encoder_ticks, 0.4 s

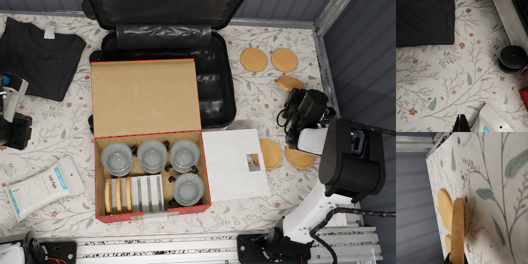R joints -14 114 42 43 0 90, 460 -429 43, 86 -23 -46, -44 12 -89, 7. L joints 7 66 56 -48 12 19, 292 306 182, 54 -15 -83, -26 -97 1, 0. Camera 1 7 886, 35 -13 -93, -4 -99 12
1883,3340,2531,2542,2051,3070,7,2127,2799,2682,1502,2189,2261,0

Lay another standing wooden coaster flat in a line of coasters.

1881,3341,2529,2551,2048,3070,45,2127,2799,2682,1502,2189,2261,0
